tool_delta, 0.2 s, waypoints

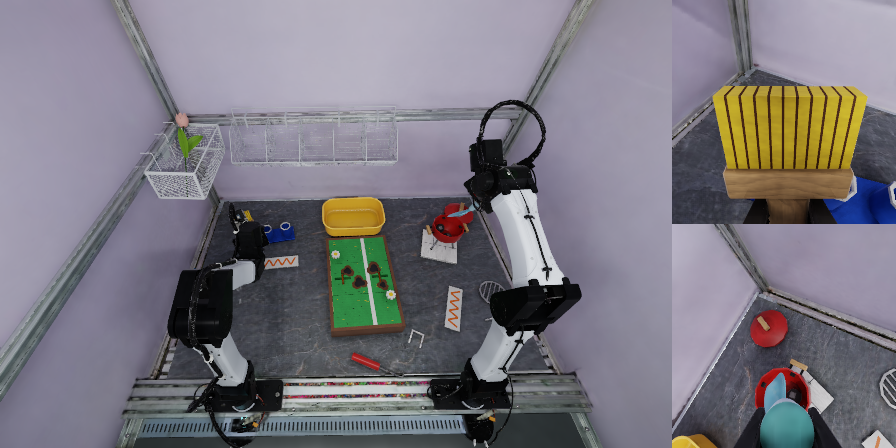R 424 551 558, 49 69 53, 49 29 -82, 23. L -309 752 593, -37 38 85, 90 -7 43, 21. Camera 877, -1 77 64, 100 1 0

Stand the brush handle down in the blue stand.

R500500500499500500477 L552499513506530504479
